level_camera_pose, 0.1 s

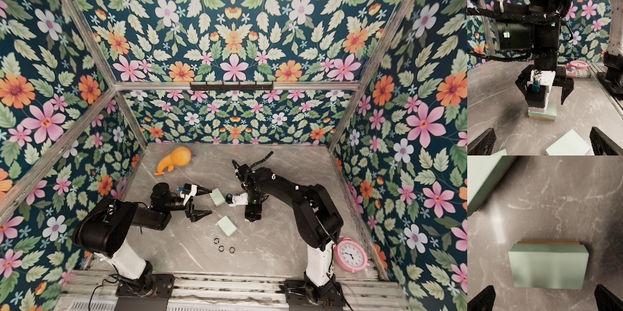R 58 793 388, -6 100 -1, 8 2 100, 92. L -119 697 378, 100 5 8, 8 -3 -100, 92. Camera 853, -2 74 67, 100 3 0
R515698347494600499508502600092 L470674344600505508508497400092

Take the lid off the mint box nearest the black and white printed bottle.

R514702348494600500509500600093 L470674344600505508508498400093
